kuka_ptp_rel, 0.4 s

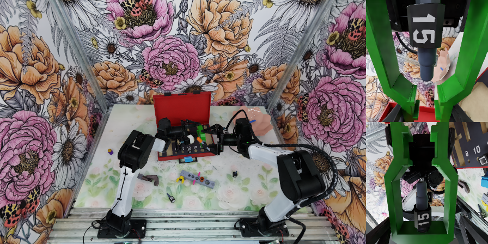R joints 14 96 50 23 -67 89, 336 -60 197, 11 98 -15, -36 -10 -93, 92. L joints -23 133 73 67 60 61, 429 -39 164, 11 -99 6, -35 -10 -93, 52. Camera -137 54 881, 65 -1 -76, -1 -100 1

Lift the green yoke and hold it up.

R: PTP_REL {A1 -0.06, A2 -0.04, A3 -0.14, A4 0.04, A5 -0.01, A6 -0.07}
R: GRIP(91.8)
L: GRIP(10.7)
